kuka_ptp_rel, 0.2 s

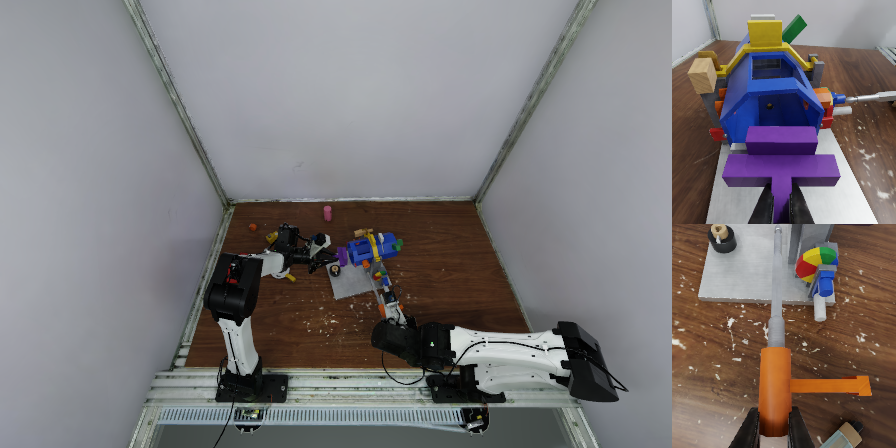R joints 76 67 40 -39 39 52, 158 -88 117, 68 15 -72, 26 -97 4, 20. L joints -11 112 60 8 66 40, 380 72 111, 10 -95 -28, -99 -11 1, 12. Camera -130 49 910, 64 2 -77, 0 -100 -2

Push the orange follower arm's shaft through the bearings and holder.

R: PTP_REL {A1 -0.94, A2 0.29, A3 0.03, A4 0.89, A5 -0.35, A6 -1.02}
R: GRIP(6.8)
L: PTP_REL {A1 0.00, A2 0.00, A3 0.01, A4 0.00, A5 0.08, A6 0.00}
L: GRIP(0.0)
